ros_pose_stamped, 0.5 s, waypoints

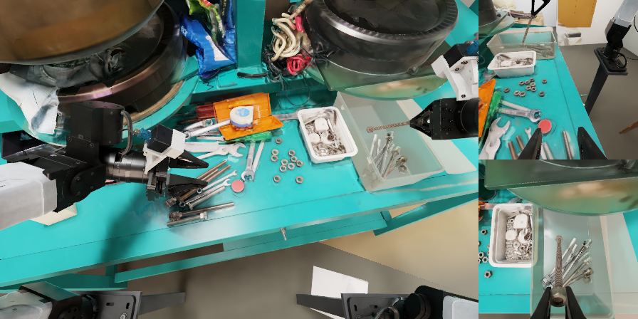R 337 -347 179, 52 13 -84, 14 -99 -7, 16. L 239 77 145, 2 -95 -31, -100 -3 2, 37. Camera 53 2 551, 47 1 -88, 1 -100 0
right_pose: {position: {x: 0.3375, y: -0.3473, z: 0.1790}, orientation: {x: -0.959, y: -0.056, z: -0.274, w: 0.051}}
right_gripper: {position: 0.0160}
left_pose: {position: {x: 0.2394, y: 0.0771, z: 0.1455}, orientation: {x: 0.584, y: -0.559, z: 0.417, w: 0.415}}
left_gripper: {position: 0.0373}

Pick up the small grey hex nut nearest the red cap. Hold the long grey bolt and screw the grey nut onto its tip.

right_pose: {position: {x: 0.3725, y: -0.3470, z: 0.1290}, orientation: {x: -0.950, y: -0.083, z: -0.300, w: 0.027}}
right_gripper: {position: 0.0000}
left_pose: {position: {x: 0.2394, y: 0.0771, z: 0.1455}, orientation: {x: 0.587, y: -0.559, z: 0.417, w: 0.411}}
left_gripper: {position: 0.0377}
